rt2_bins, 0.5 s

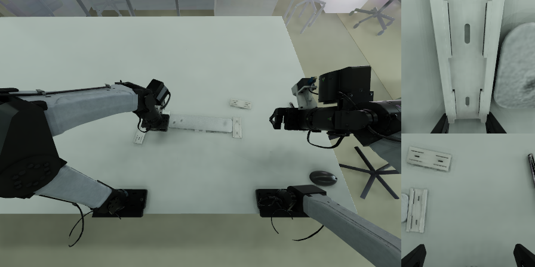R 269 -299 152, 46 -1 -89, -2 -100 0, 94. L 290 184 15, 0 0 -100, -9 -100 0, 40. Camera 58 2 558, 36 0 -93, 0 -100 0

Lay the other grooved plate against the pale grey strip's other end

0 128 128 128 128 128 128 0 128 128 129 129 128 126 76
